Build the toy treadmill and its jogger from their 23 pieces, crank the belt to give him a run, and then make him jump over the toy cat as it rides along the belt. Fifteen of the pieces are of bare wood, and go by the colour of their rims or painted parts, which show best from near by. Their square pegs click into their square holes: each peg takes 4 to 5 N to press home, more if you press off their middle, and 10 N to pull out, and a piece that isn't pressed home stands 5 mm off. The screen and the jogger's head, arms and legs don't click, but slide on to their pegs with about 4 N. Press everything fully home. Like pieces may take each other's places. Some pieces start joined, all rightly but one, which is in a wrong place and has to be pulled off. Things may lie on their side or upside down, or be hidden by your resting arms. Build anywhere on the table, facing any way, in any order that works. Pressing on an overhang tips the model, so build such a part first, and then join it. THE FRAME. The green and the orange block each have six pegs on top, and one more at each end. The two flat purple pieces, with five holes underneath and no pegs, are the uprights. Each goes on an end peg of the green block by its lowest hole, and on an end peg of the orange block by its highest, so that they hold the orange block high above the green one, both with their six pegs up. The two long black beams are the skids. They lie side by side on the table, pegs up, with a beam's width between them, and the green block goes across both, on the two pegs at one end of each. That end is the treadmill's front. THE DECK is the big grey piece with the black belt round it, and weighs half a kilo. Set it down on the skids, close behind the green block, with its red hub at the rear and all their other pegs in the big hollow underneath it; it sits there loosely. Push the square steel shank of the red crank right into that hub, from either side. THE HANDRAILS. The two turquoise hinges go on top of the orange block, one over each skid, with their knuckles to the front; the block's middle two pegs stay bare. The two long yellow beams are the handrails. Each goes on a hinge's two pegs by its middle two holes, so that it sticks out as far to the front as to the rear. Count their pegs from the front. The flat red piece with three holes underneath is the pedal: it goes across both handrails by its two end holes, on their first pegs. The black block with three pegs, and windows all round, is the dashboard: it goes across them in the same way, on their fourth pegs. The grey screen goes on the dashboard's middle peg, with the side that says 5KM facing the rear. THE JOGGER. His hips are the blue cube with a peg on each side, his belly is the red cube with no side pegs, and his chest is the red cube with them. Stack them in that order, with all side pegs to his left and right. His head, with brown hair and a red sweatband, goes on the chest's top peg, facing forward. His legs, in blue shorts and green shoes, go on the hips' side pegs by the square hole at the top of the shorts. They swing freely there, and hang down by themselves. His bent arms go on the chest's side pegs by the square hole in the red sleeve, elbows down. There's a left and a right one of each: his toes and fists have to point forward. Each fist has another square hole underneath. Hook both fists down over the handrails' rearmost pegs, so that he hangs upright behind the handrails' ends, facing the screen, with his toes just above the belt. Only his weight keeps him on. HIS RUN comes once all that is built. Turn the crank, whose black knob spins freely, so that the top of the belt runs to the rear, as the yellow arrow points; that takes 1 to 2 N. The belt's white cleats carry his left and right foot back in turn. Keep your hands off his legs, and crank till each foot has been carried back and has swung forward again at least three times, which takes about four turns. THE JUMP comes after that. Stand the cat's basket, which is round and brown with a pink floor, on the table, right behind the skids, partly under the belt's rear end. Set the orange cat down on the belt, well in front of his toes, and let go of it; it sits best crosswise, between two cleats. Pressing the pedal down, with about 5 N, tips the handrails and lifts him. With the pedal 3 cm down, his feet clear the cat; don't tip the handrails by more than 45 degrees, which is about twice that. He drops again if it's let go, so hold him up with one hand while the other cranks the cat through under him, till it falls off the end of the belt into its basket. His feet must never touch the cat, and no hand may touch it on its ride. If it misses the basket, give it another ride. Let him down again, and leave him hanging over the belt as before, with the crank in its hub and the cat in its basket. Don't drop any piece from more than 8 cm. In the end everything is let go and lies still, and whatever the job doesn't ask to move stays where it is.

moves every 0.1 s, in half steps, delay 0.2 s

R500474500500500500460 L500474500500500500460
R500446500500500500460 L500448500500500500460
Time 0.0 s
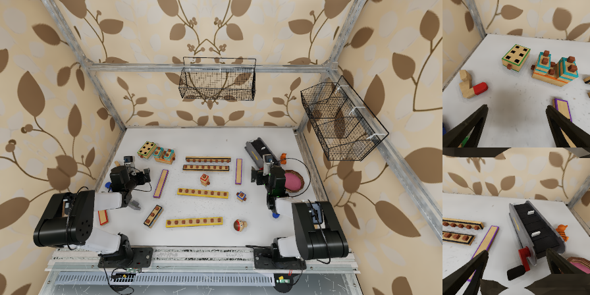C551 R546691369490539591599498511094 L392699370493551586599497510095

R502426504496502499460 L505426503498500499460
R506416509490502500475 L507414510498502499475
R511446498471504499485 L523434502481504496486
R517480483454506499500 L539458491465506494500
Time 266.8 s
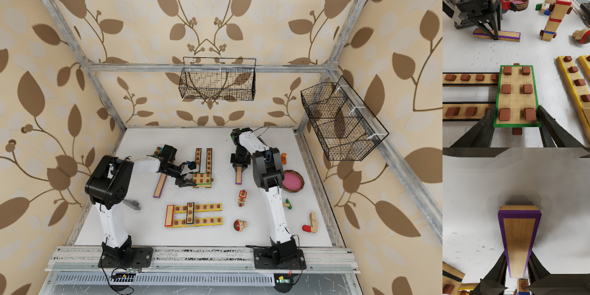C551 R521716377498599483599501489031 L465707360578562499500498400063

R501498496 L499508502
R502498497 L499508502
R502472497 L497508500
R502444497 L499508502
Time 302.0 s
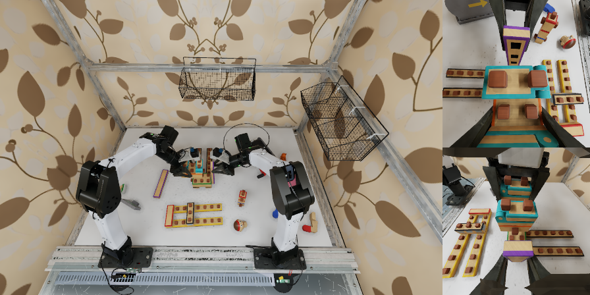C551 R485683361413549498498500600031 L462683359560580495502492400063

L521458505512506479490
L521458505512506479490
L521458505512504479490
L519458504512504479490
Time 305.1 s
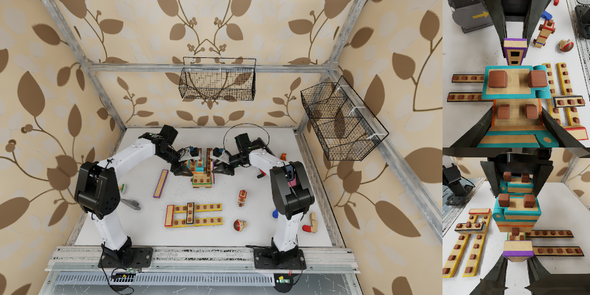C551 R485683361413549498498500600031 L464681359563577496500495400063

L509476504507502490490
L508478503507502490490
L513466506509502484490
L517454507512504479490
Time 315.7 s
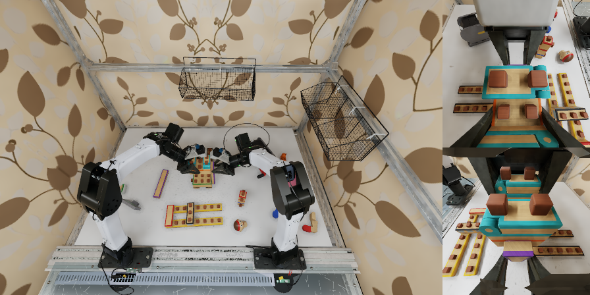C551 R486683361413550498498500600031 L472677360568574499500499400064

L485510497495496507500
L478512497493494510500
L475514497493494510500
L475514497493494510500
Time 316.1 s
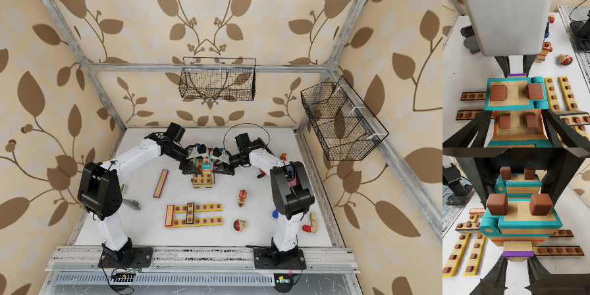C551 R486683361413550498498500600031 L475675361571571499497502400080

L475514497493494510500
L475516497492494511500
L476516495492494511500
L476516495492494511500
L473518496492494511500
L473518496492494511500
L473518496492494511500
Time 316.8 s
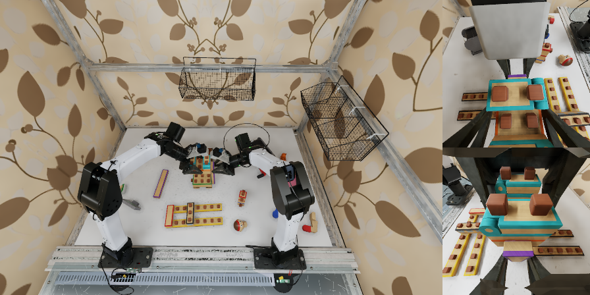C551 R486683361413550498498500600031 L475675361571570499497502400080

L475518494492494511500
L475518494492494511500
L477518494492496511500
L477518494492496511500
L477518494492496511500
L477518494492494511500
L477518494492494511500
L477518494492494511500
L477518494492496511500
L477520494492496511500
L477518494492496511500
L477518494492494511500
L477520494492494511500
L477520494492494511500
L477520494492496511500
L477520494493496510500
L477520494493496510500
L457500494492494511500
L439480496492494511500
L402442496493496510500
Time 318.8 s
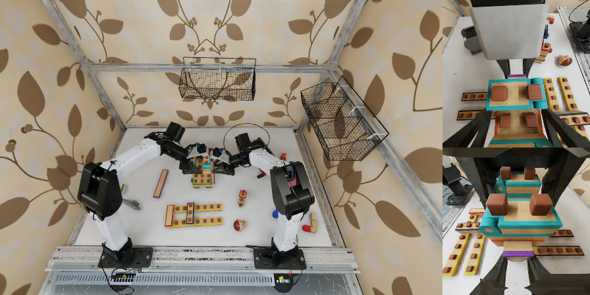C551 R486683361413550498498500600031 L475675361571570499497501400080

L375410492494496508500
L380416483489494512500
L389430480488492514500
L406480487473478525500
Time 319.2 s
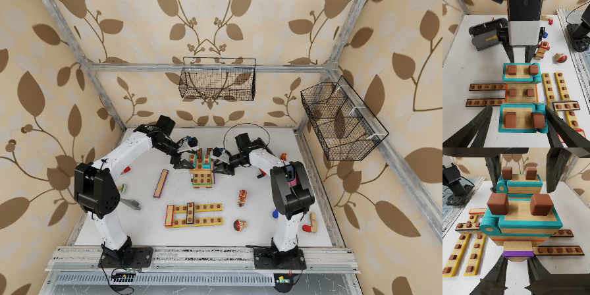C551 R486683361413550498499501600031 L464666363570571499499499400080

L416528480453466535500
L422572482437452544500
L420600488427442551500
L413610492423432556500
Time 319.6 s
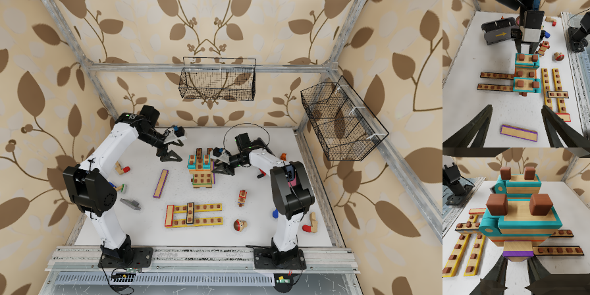C551 R486683361413550498498500600031 L453659366566575502511492401080

L409604494428428559500
L407596490433426560478
L404590486436426562478
L402588482439426565488
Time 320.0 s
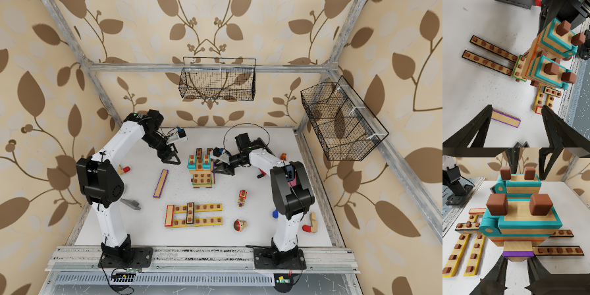C551 R486683361413550498498500600031 L445674369549587494544469416070

L400586478441424569500
L398584471445424571500
L393580468447424575500
L390578466452426578500
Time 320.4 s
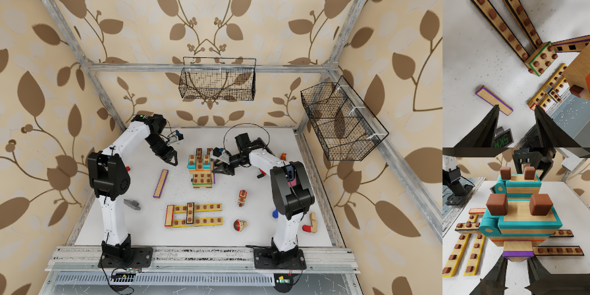C551 R486683361413550498498500600031 L436686370530594486576467444058

L387574462453426580500
L401576449461442568500
L415578440469458554500
L433554442475476539500
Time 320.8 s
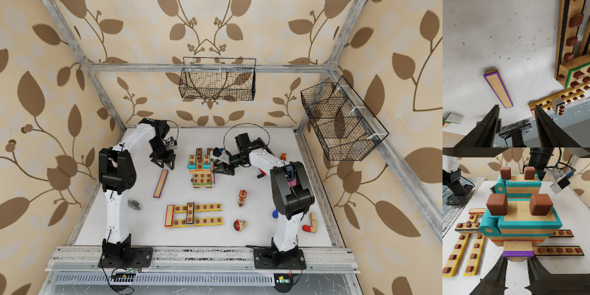C551 R486683361413550498498500600031 L428697370512597477595482474058

L447530457482486529500
L456506476489492522500
L458504473489496519500
L460502469487498518500
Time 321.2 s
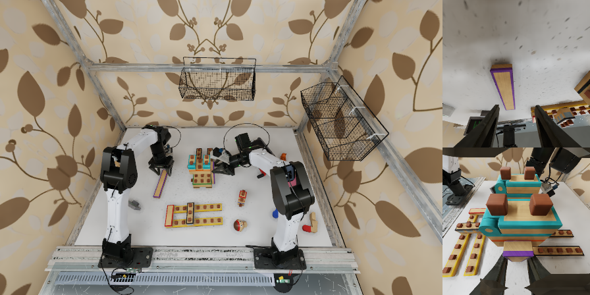C551 R486683361413550498498500600031 L424705367504596472599492488058

L460502467484498518500
L460500467484498518500
L460500467484498518500
L460500467483498517500
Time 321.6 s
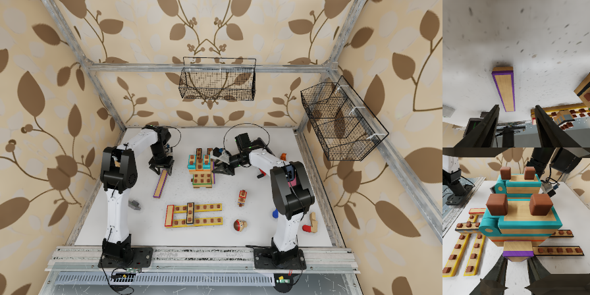C551 R486683361413550498498500600031 L424705367504596473599493488058

L460500467483498517500
L461500465483498517500
L460500467484498516500
L461500465484498516500
L461500465483498517500
L460500467484498518500
L460500467484498518500
L460500467483498517500
L461500465484500516500
L461500465484500516500
L461500465484500516500
L461500465483500517500
L460500467484500518500
L463500466484500516500
L468500465485500514500
L468500465484498513500
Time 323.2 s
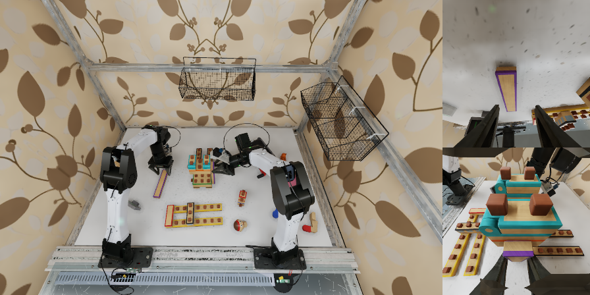C551 R486683361413550498498500600031 L422705367502596473599495489058

L470498466484498513500
L472498467486500512500
L472498467486500512500
L472498467486500512500
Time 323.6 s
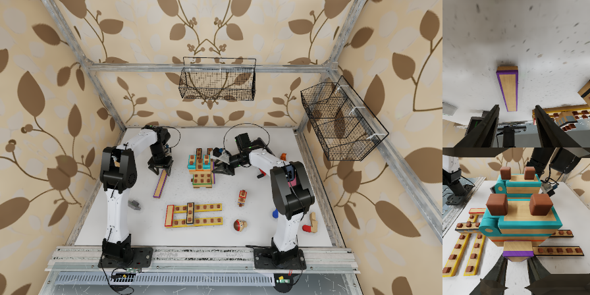C551 R486683361413550498498500600031 L422706367502596472599495489058

L472496470486500512500
L472496470486500512500
L472496470486500512500
L474496471486500512500
L472496470486500512500
L472496470486500512500
L463492459481500516500
L454490450476498520500
L450488442474498523500
L453488445475498521500
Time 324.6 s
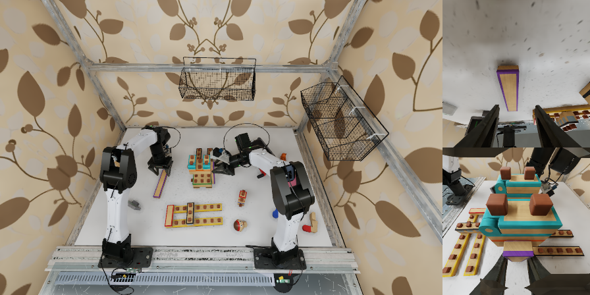C551 R486683361413550498498500600031 L422706366501596471599495489058

L460490452477500518500
L466492458481500516500
L469492461482500514500
L469492464482500514500
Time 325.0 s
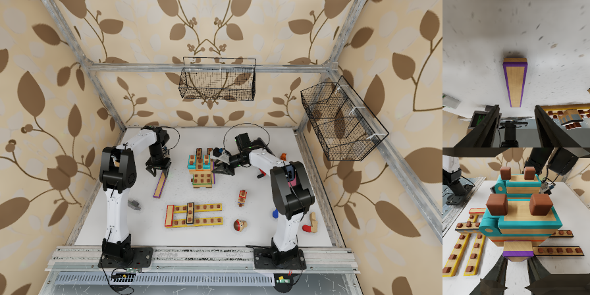C551 R486683361413550498498500600031 L419705364498595468599499489058

L476494468485500511500
L481496474489500509500
L485496480490500507500
L487498484494500505500
L491500489495500504500
L494500491496500502500
L492498487495500504500
L489498485494500505500
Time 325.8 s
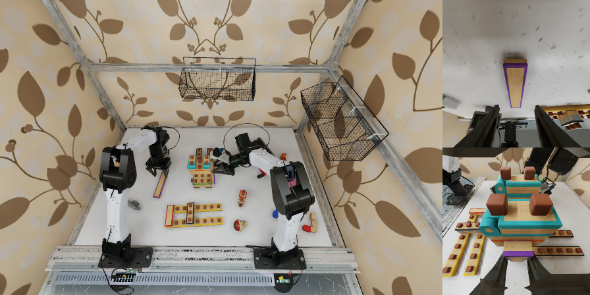C551 R486683361413550498498500600031 L420706365499595469599498489058

L488496482493500507500
L487496481491502506500
L485496480490502507500
L485496480490502507500
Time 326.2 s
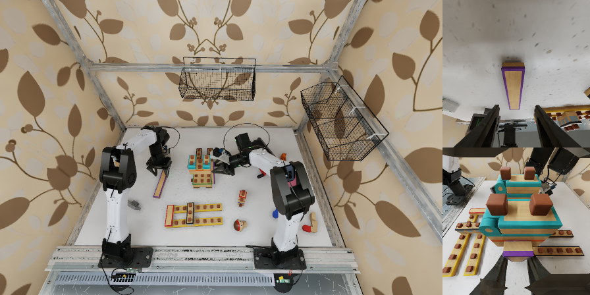C551 R486683361413550498498500600031 L420706365500595470599497490058

L485496480490500507500
L485496480490500507500
L485496480490500507500
L485496480490502507500
L485496480490502507500
L485496480490502507500
L485496480490502507500
L485496480491502509500
L488496482493500507500
L489498485493500507500
L489498485493500507500
L489498485493500507500
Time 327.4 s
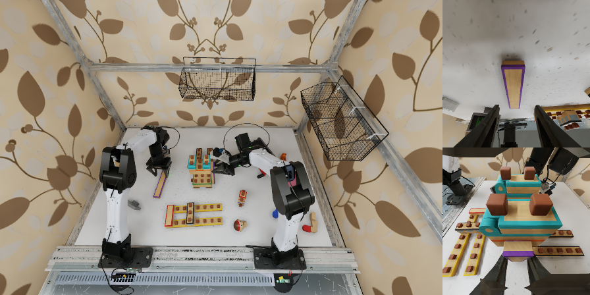C551 R486683361413550498498500600031 L420705365499595469599497490058

L489498485494502505500
L489498485494502505500
L489498485494500505500
L489498485494500505500
L489498485494500505500
L489498485494500505500
L489498485494502505500
L489498485494502505500
L490498486494500505500
L490498486494500505500
L490498486494500505500
L492498487494500505500
L491498489494500505500
L491498489495500504500
L491498489495500504500
L493500490495500504500
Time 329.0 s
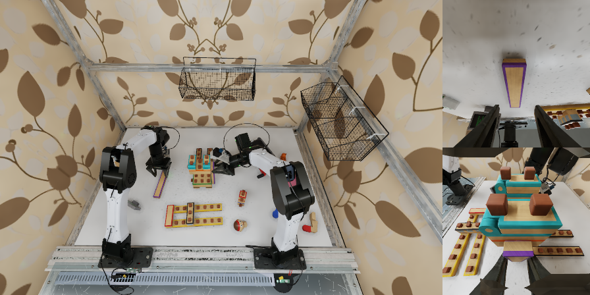C551 R486683361413550498498500600031 L420705364499595468599498490058

L493500490495500504500
L492516484495500504500
L490530480
L491536479
L492534487
L493528495
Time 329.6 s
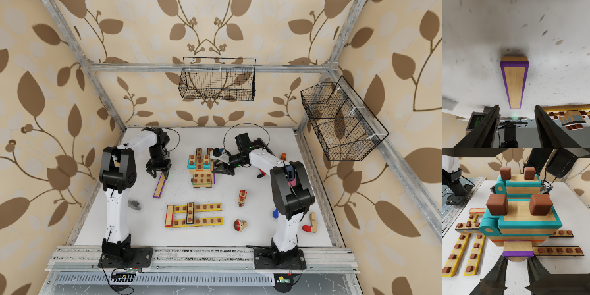C551 R486683361413550498498500600031 L419709361498593465599498490058

L492524497
L494520498
L494518498
L495516497
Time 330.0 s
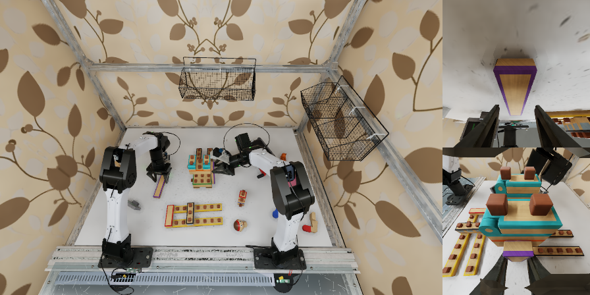C551 R486683361413550498498500600031 L419713360498593465599498490058

L495518494
L495512497
L494506498
L494500501
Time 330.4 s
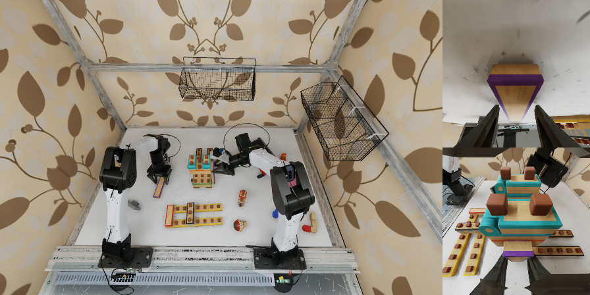C551 R486683361413550498498500600031 L419716359498594465599498490058

L496500499
L494498498
L494498498
L494498498
L494498498
L494498498
L494498498
L496498499
L496498499
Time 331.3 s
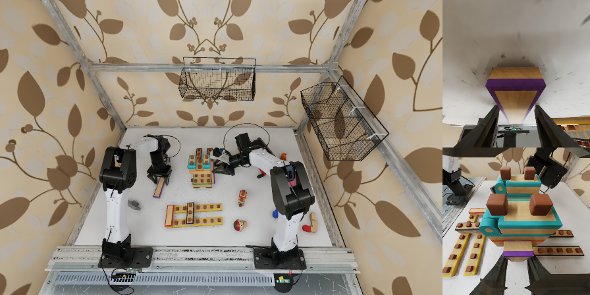C551 R486683361413550498498500600031 L418716359498594465599498489058

hold
hold
L497498500502500501460
L499498502502500501460
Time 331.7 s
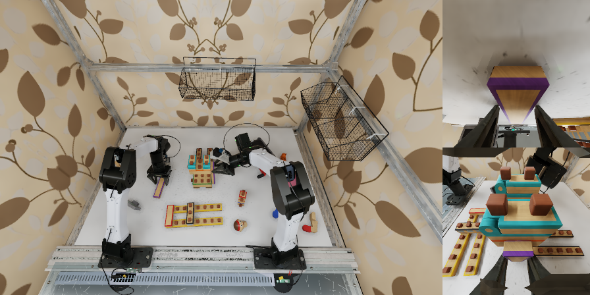C551 R486683361413550498498500600031 L418716359497594465599499489058

L499498502503500500471
L500498503502500501479
L500498503503500500479
L499498504503500500479
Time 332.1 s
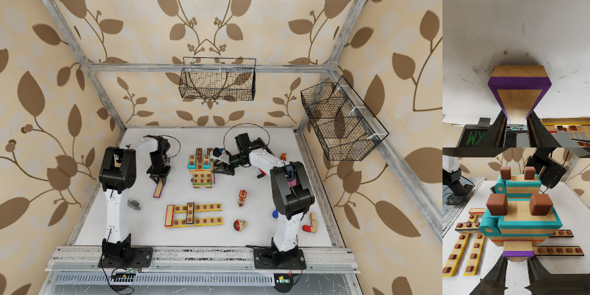C551 R486683361413550498498500600031 L418716359497594465599499489031

L500498503
L499498504
L499498504
L501498506
L501498506
L501498506
L501498506
L501498506
L501498506
L501498506
L501498506
L501498506
L501498506
L499498504
L499498504
L499498504
L499498504
L499498504
L500498503
L500498503
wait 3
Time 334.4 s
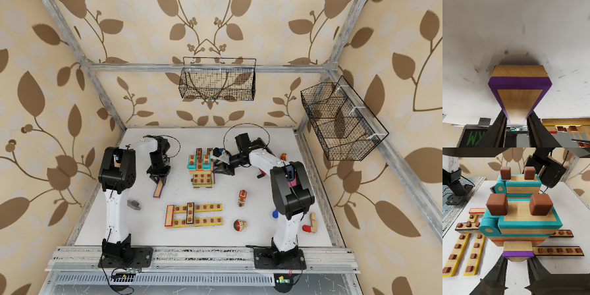C551 R486683361413550498498500600031 L418716359497594466599499489031

hold
L500472500
L500446500
L500400500
L501360496500500500490
L508376486498506489490
L514412473497512480490
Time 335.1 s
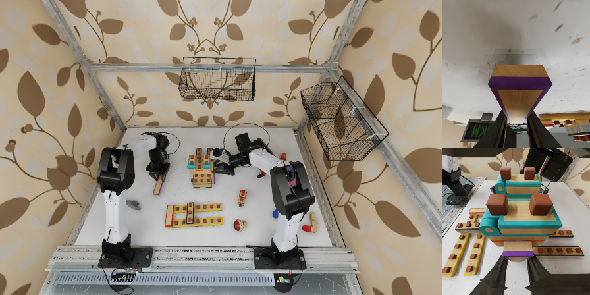C551 R486683361413550498498500600031 L419706363498596472599499489031

L530462468493526461490
L549494473498538444490
L560508481504546432490
L570506495516550426490
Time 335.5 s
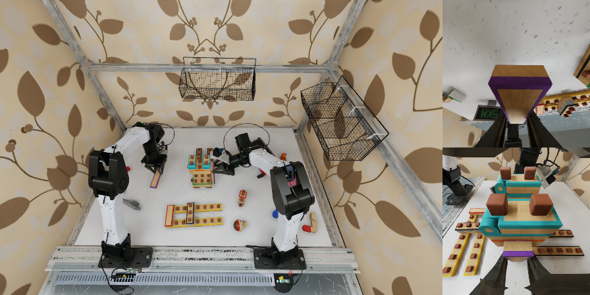C551 R486683361413550498498500600031 L421695361508597475597487480031

L573498508528552422490
L575492512537552421490
L574484513544552421490
L572480517548550422490
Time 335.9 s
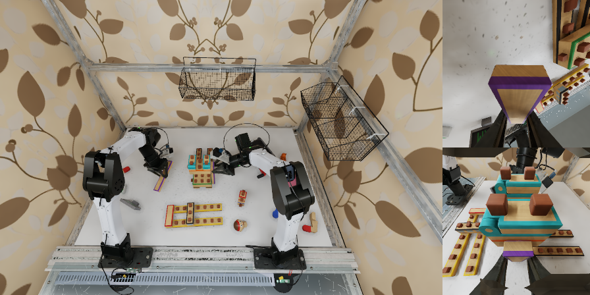C551 R486683361413550498498500600031 L428698360533592478581460457031

L568474519555550423490
L564468516558548426490
L560462516562546426490
L557456513567544427490
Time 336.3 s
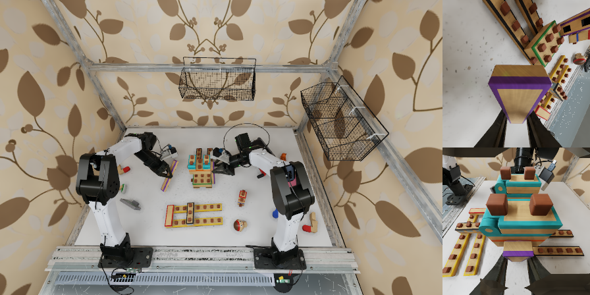C551 R486683361413550498498500600031 L435697360557581486554450432031

L553450511570542429490
L550446509574540430490
L547442506578536432490
L542440503579534434490
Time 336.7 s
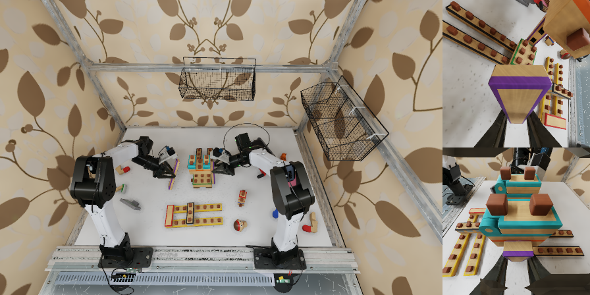C551 R486683361413550498498500600031 L441694360577564494525462411031

L539448503571528442490
L537456504560522450490
L550490506541516463490
L564520506527510473490
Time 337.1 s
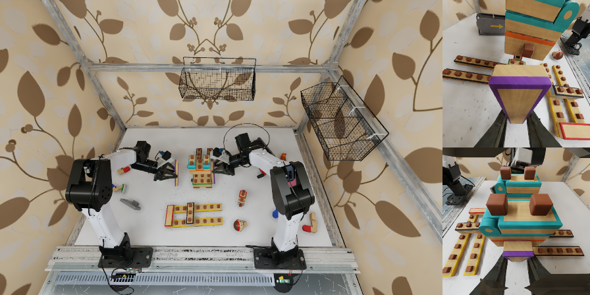C551 R486683361413550498498500600031 L445691360589546500506489401031

L554518507515508479490
L540504506508506481490
L521492512504504483490
L511496505499502484490
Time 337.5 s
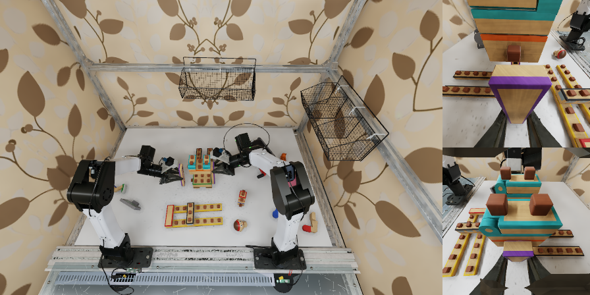C551 R486683361413550498498500600031 L451694359591540502502500400031

L511498498495504487490
L511500495492504487490
L510500493492504487490
L510500493492504487490
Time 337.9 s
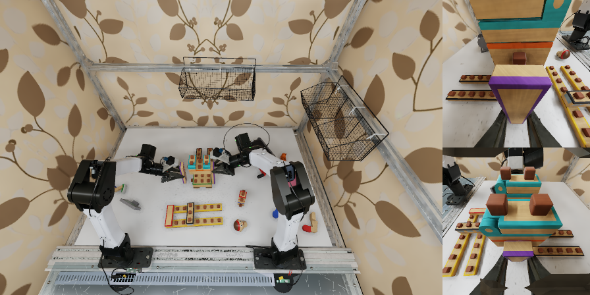C551 R486683361413550498498500600031 L451693361592539504503503400031

L510500493492504487490
L510500493492506487490
L509500491492506487490
L509500491492506487490
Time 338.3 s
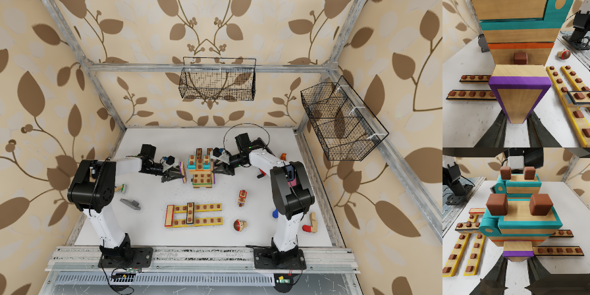C551 R486683361413550498498500600031 L451693361592539504503503400031

L509502491492506487490
L509502491491506489490
L509502491491504489490
L509502491491504489490
L510502493494504488490
L510502493494504488490
L509502491494506488490
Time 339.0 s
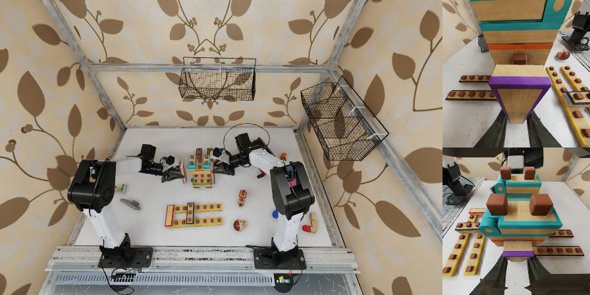C551 R486683361413550498498500600031 L451693361592539504503503400031

L509500491493506490490
L510500493493506490490
L510500493493506490490
L509500494494504488490
